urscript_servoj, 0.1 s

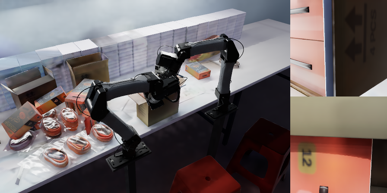R joints 64 93 84 -63 6 61, 174 -2 173, 24 24 -94, 6 -97 -23, 86. L joints -97 57 55 -73 -45 4, 96 132 198, 68 -26 -69, -72 -2 -70, 1. Camera -685 662 884, 69 -44 -58, -54 -84 0
servoj([1.1184, 1.6188, 1.4718, -1.0938, 0.1109, 1.0697]) # right
rq_move(17) # right
servoj([-1.6908, 1.0023, 0.9567, -1.2679, -0.7798, 0.0740]) # left
rq_move(251) # left

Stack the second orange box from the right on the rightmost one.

servoj([1.0887, 1.6079, 1.3924, -1.1374, 0.1256, 1.0601]) # right
rq_move(56) # right
servoj([-1.6899, 1.0153, 0.9612, -1.2569, -0.7412, 0.0861]) # left
rq_move(255) # left
